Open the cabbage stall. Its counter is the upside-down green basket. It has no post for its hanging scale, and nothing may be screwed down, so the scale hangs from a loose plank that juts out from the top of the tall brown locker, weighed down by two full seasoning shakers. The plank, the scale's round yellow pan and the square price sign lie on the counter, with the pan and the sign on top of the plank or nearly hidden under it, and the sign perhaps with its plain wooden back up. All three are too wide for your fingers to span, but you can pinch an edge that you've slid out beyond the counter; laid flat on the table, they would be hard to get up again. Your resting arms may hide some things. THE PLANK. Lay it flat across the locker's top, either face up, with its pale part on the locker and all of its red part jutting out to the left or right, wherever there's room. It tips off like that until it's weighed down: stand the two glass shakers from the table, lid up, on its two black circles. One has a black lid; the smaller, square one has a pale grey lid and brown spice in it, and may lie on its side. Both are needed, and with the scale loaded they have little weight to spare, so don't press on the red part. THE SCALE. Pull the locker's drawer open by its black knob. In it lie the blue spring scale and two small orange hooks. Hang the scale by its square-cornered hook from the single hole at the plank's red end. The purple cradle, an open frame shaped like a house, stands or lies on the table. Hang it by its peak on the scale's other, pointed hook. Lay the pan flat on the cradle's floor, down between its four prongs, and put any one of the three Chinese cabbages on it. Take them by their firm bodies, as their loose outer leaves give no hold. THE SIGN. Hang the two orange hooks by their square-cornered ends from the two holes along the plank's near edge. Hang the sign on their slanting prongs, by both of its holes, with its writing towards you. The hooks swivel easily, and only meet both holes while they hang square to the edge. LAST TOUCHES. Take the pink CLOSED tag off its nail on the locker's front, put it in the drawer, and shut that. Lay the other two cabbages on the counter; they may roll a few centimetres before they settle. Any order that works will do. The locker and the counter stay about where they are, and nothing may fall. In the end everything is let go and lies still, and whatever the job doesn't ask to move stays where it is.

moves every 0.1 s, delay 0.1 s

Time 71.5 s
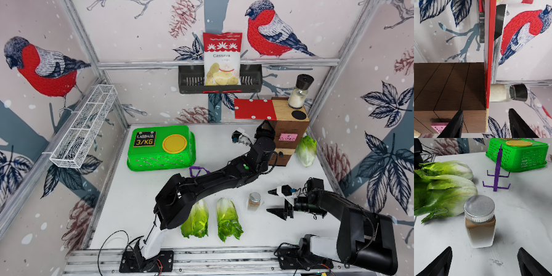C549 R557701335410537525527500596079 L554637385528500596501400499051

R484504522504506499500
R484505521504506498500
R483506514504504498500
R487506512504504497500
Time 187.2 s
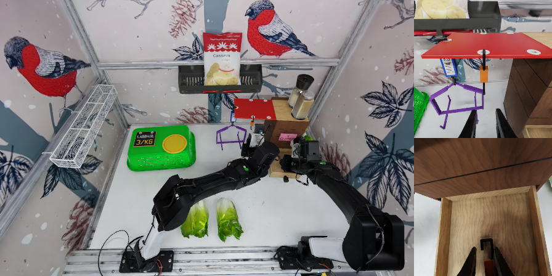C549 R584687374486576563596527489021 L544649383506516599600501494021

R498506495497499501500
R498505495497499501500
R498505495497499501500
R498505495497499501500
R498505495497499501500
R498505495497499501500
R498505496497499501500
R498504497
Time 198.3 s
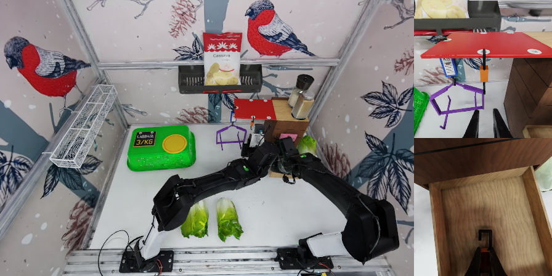C549 R580688370517583554596499472010 L544650383506516599600501494015

R501470498515501497491
R501467494512501497491
R501468483508500496491
R502472472504498495491
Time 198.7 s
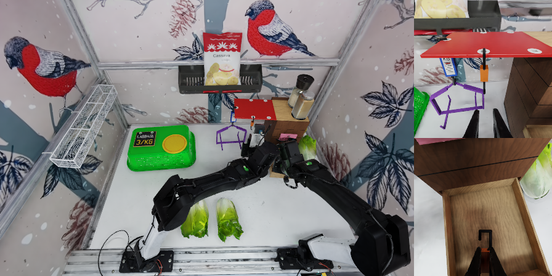C549 R580680368517575564596501473010 L543650383506516599600501494015

R507478460500493490491
R514482455499490486491
R514491465498491486491
R516495470498489483491 L500502501498502498500
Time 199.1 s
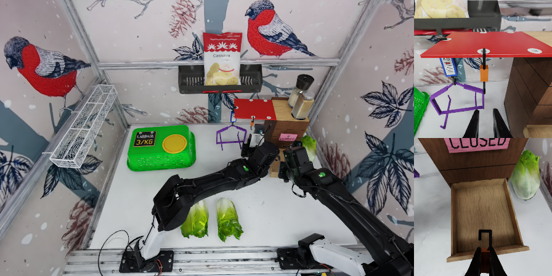C549 R582673356516571568598496481010 L543650383506516599600501494015

R516497473499487479491 L501504502497503498500
R515499474499485477491 L499507498491508495500
R513497476501484476491 L495508494487512492500
R509499482500484475491 L488506490482514489500
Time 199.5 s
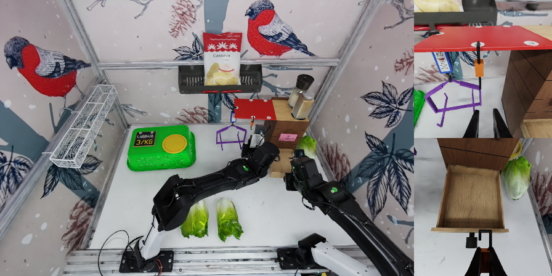C549 R586673348519568571598478495010 L545653383513522597599500487015

R506502484499484475491 L483502487479514487500
R503502487499484475491 L483500485477512486500
R502502488500484475491 L484505484475511486500
R501502489501484476491 L485511482473509487500
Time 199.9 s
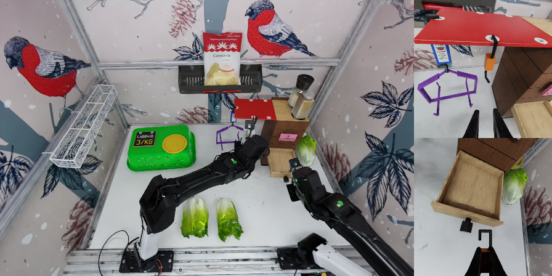C549 R585675342519564575588455516010 L538652380529540587596482477015

R501501489501484476491 L486512482472508488500
R500500490502484477491 L487507482472506487500
R499500491502484477491 L487499482473504486500
R499499492502484477491 L487494482473502485500
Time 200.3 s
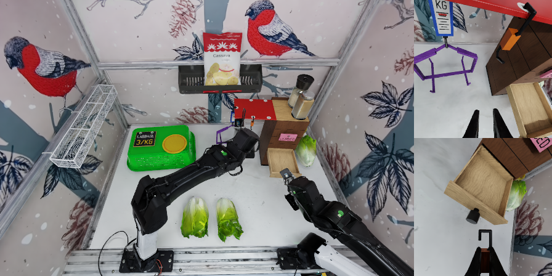C549 R584677339517560578575440529010 L535656377537557574592469478015

R498498493502484477491 L487492481473501485500
R496497495503483478491 L488493482473500486500
R495496496503483478491 L488495481472499487500
R492495498504483478491 L489498481472498487500
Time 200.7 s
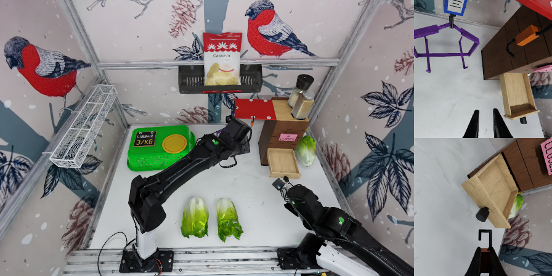C549 R581679336513556582554427542010 L531653374545568558587452488015

R488493500505484479491 L490502482471497488500
R485492502505484479491 L492507483470497490500
R483490504506485480491 L493508484470496490500
R479488507507486480491 L494511486469495491500
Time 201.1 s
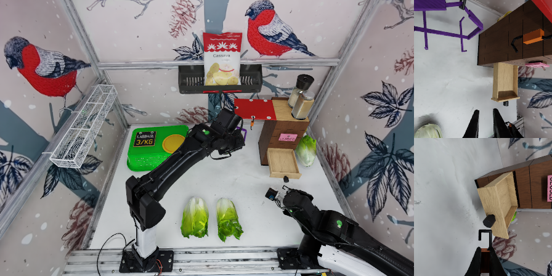C549 R575678336506552585525417549010 L527649371553574541580440506015

R476489509507486479491 L493513485469495492500
R473488511508487479491 L494511486469494492500
R472487512508487479491 L495510486469494492500
R470486513509488478491 L495509486469493491500
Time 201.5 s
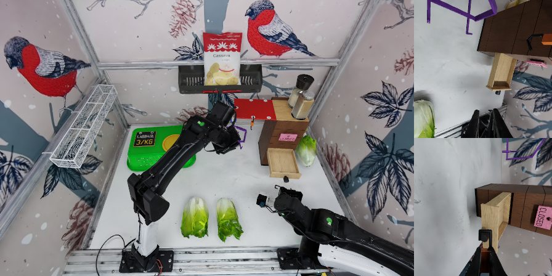C549 R567678338503548588497412548010 L525649369558577525573437526015

R469484513509489478491 L495509486469493491500
R468483513509490478491 L495509486469493491500
R468480513510491478491 L497507487470493491500
R468476514510492479491 L497506487470493491500
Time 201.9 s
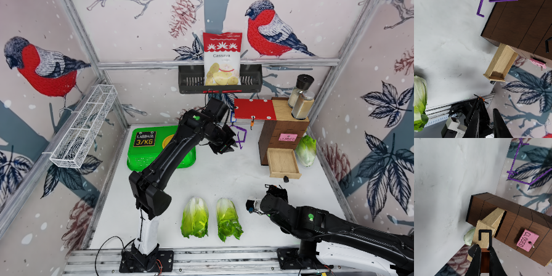C549 R557680341504545589467416544010 L523650366564576510565440547015

R467474515511493480491 L497506487469493492500
R467475516510494479491 L497506487469493492500
R467476517510495478491 L496505487468493492500
R467475521509497477491 L495505487468492493500
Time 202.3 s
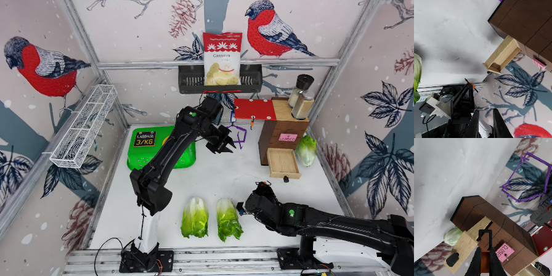C549 R549679344507540591446425537010 L521650365569572498557447562015

R467476524508499476491 L495504487467492493500
R466476527507500475491 L497503489468492493500
R467477528507502476491 L498503489469493493500
R478479520506502483491 L499503491476495495500
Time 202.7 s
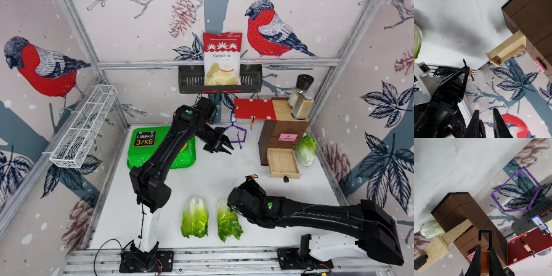C549 R537677351513535593426441533010 L519650363575565487548460578015

R482480518505503486491 L503507492479497496500
R484481517505503488491 L506511492482498498500
R482482518504503489491 L507514493483499498500
R484486515504503489491 L507515494484499499500
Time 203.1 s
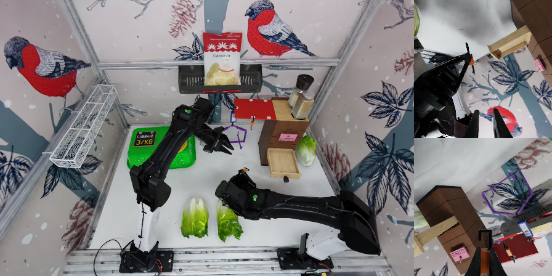C549 R531674357518531593420450532010 L520649362578560481545468583015

R491487510504503493491 L509516494487499500500
R496488506504503495491 L510516493489500500500
R500489503503503497491 L510516493490500500500
R500489503503502498491 L510513492492500500500
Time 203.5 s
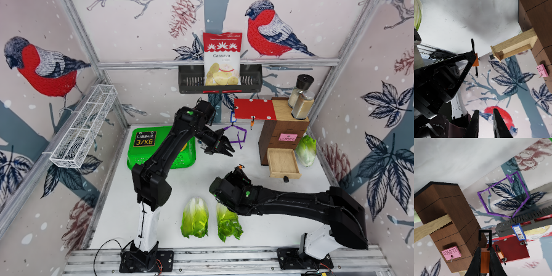C549 R529674359520530593418454532010 L521653361578559478544473585015

R499489503503502498491 L510511492493500500500
R499490502503502498491 L509509492493500500500
R499491502503502499491 L508507491494500499500
R500495501 L506505492494500499500
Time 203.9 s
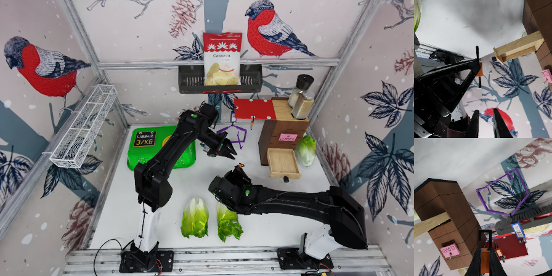C549 R528671359521527594418453532010 L524657361577559476545476586015

L503503493494500500500
L502497493496500499500
L501496493496500499500
L501496493496500499500
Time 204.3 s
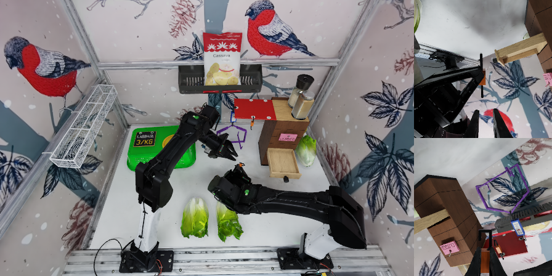C549 R529671359522527594417454533010 L524658361577559476545476586015

L501496493496500499500
L501497493496500499500
L501497494497501499500
L500498495
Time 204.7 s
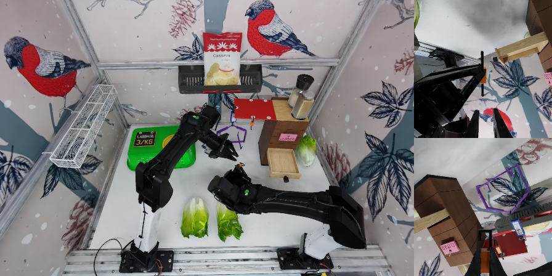C549 R529671359522527594417454533010 L525657360578558475545478587015

L499499497
hold
hold
hold
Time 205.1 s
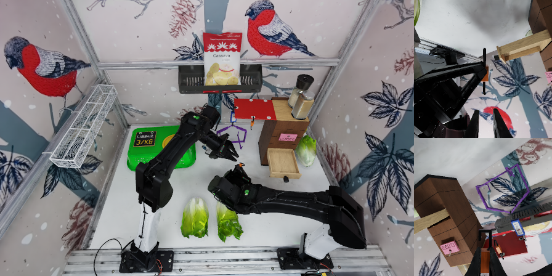C549 R529671359522527594417454533010 L525657359578557474545479587015

hold
L507503500501500499500
L514506500502500498500
L513507500
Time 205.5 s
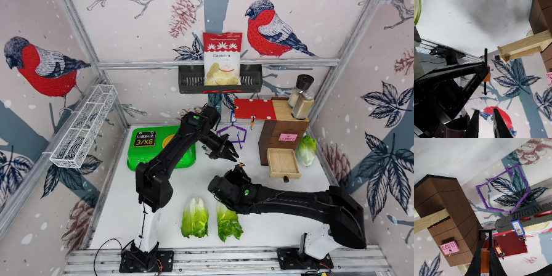C549 R529671359522527594417454533010 L526658358577557473545479587015

L514507500502500498500
L512505501
L510504501501500499500
L509503500
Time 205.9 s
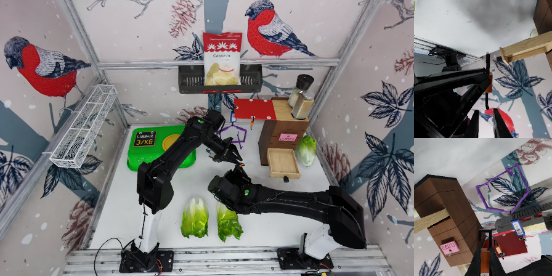C549 R529671359522527594417454533010 L530660357578557472546479586015

L508504501
L507505502
L507507500
L507506500
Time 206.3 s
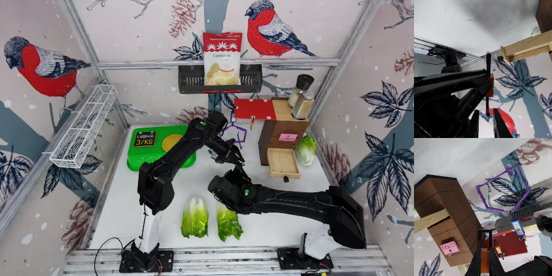C549 R529671359522527594417454533010 L532662356578556471547479586015

L507505499501499500500
L505504499
L503504500
L502504501
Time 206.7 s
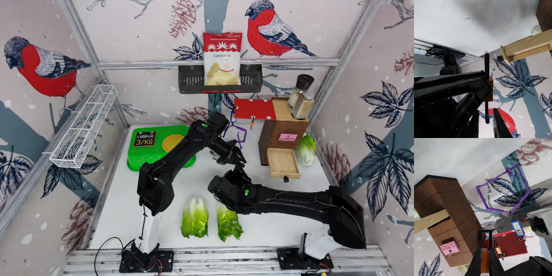C549 R529671359522527594417454533010 L533662356578555472546478586015

L501504501
L501504501
L501504501
L500504501
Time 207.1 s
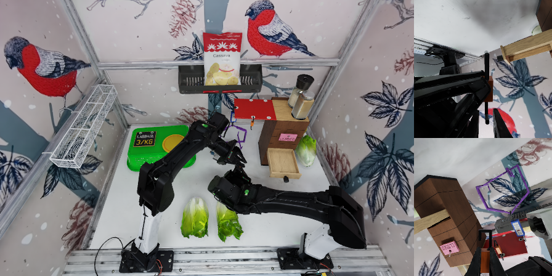C549 R529671359522527594417454533010 L533662356578555472546478586015

L500504501
L499504501
L499503500
L499503500
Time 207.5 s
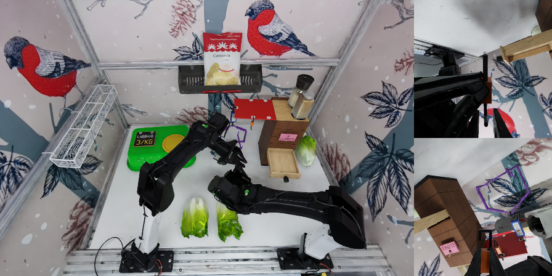C549 R529671359522527594417454533010 L533662356579556473546477586015

L499503500
L499502500
L499502500
hold
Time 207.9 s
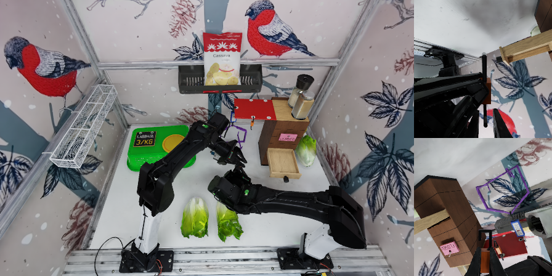C549 R529671359522527594417454533010 L533662356578556473546477586015

hold
L500501500499500501485
L500501500499500501485
hold
hold
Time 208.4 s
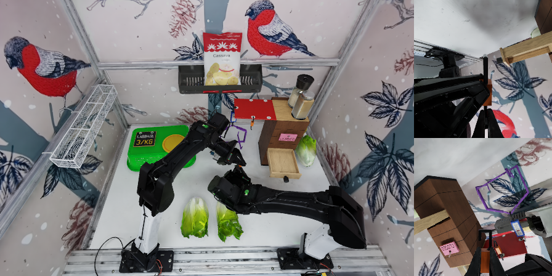C549 R528671359522527594417454532010 L533663356578557473546478586002

hold
hold
hold
hold
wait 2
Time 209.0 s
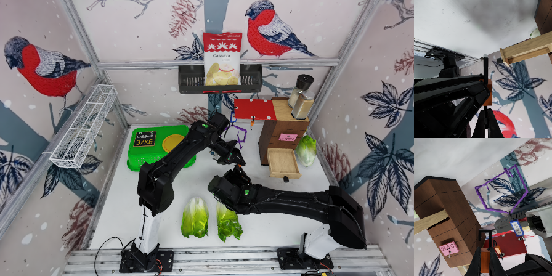C549 R528671359522527594418453532010 L533662356578557473546478586002

hold
R503502499500501499514
R504502498500501499511
R505502489499502498509
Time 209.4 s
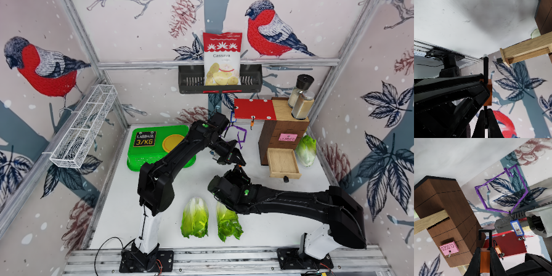C549 R529671359522526594417454532021 L533663356577557473546479586002

R506501481
R501496469500501500500
R497493461500500502500 L500499502
R499495470 L500499502
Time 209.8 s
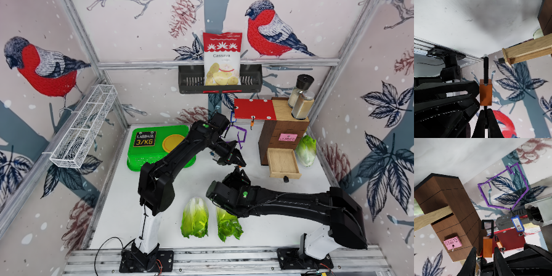C549 R527668352521526594418452532021 L533663355577557472546480586002

R512502472500499507500 L500500503504501499498
R523508470501497512500 L500501505506501500498
R536511472501497516500 L501501506511502501498
R540509475500498519500 L502501508516503502498
